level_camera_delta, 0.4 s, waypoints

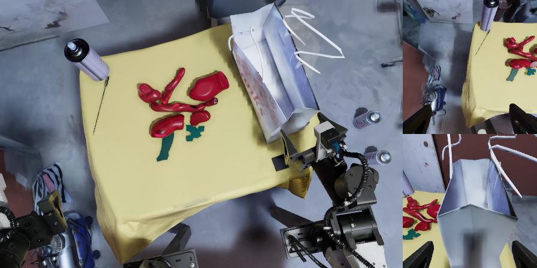R 196 727 129, -40 22 89, 91 1 41, 94. L -349 574 -42, -19 79 58, 95 1 30, 93. Camera 928, -5 99 15, 100 5 0

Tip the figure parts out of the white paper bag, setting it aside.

R508470482503500501501 L501501500501500498501
